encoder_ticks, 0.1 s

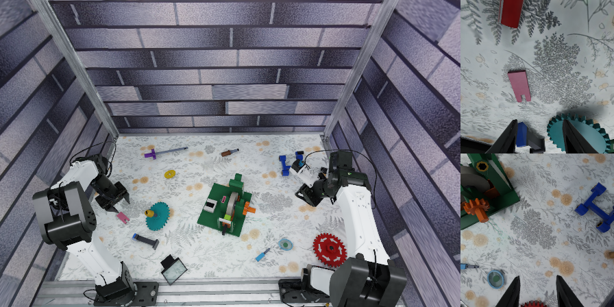R joints -13 72 65 -63 -24 -52, 278 -299 202, 40 33 -86, 67 -74 4, 40. L joints 20 107 77 -68 7 -26, 294 393 73, -10 -15 -98, 72 -69 4, 50. Camera -115 -36 903, 63 -1 -78, -2 -100 0
1902,2867,2790,1333,1771,1458,40,2279,3265,2923,1273,2127,1752,50

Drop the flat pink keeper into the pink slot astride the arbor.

1903,2869,2807,1328,1798,1455,40,2341,3342,2984,1236,2127,1770,50
